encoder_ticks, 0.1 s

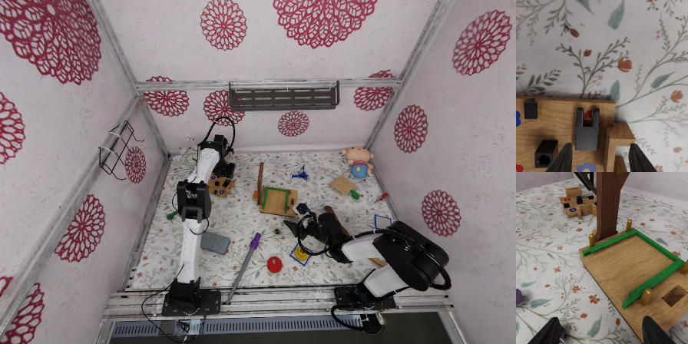R joints 34 88 16 51 -10 -3, 285 -74 94, 67 66 -35, 71 -71 0, 60. L joints -9 148 140 -71 6 9, 535 207 69, 20 -14 -97, -33 -94 7, 43. Camera -133 65 891, 64 -1 -77, -3 -100 -1
2440,3049,2225,2631,1935,2013,60,1949,3727,3641,1243,2117,2156,43

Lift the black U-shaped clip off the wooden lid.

2440,3049,2225,2631,1935,2013,61,1951,3729,3645,1271,2087,2207,44
